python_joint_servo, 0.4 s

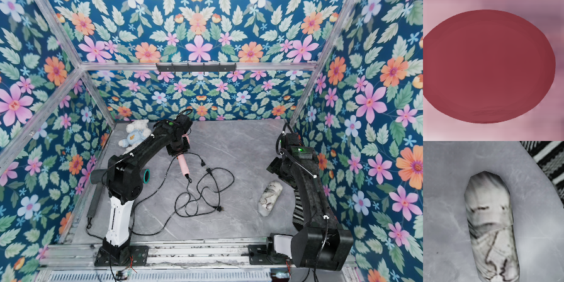R joints -6 74 73 -76 8 38, 249 -354 187, 19 -19 -96, -70 -71 0, 89. L joints -29 124 117 -70 -9 -49, 427 105 121, 26 5 -97, 36 -93 5, 33. Camera -109 -48 883, 62 -1 -78, -1 -100 1
right.servo_j([-0.109, 1.286, 1.277, -1.318, 0.146, 0.671])
right.gripper.move(0.089)
left.servo_j([-0.505, 2.171, 2.047, -1.221, -0.165, -0.854])
left.gripper.move(0.033)

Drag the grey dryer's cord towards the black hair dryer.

right.gripper.move(0.090)
left.servo_j([-0.516, 2.128, 2.049, -1.252, -0.181, -0.865])
left.gripper.move(0.000)
